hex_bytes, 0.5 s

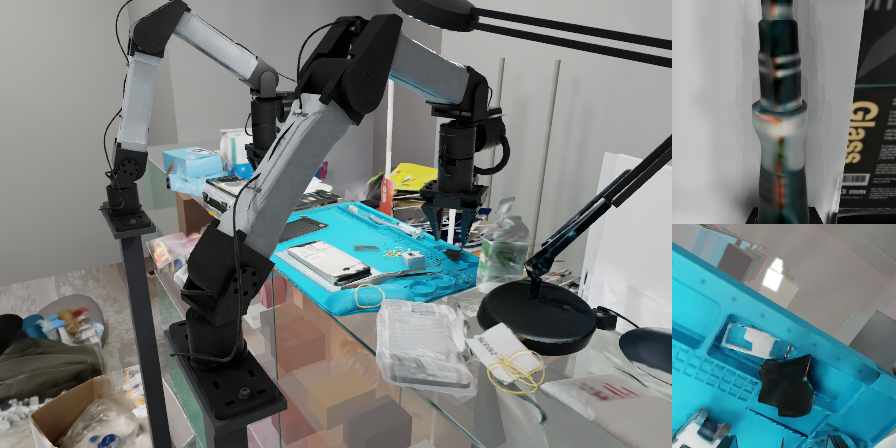R 198 322 817, 2 100 1, 88 -1 -47, 44. L -170 327 1191, -1 100 -1, 53 0 -85, 21. Camera 371, 0 34 94, 100 0 0

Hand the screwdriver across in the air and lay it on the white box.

7FC8098007FA7FC7F98368018017FD80881080AA41
